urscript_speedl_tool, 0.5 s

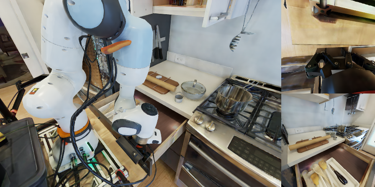R -46 691 397, -21 98 1, -68 -15 72, 66. Camera 627, -2 58 81, 100 3 0

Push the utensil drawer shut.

speedl(in_tool([-0.092, -0.001, -0.004, 0.14, -0.12, 0.00]), a=5)
rq_move(65)
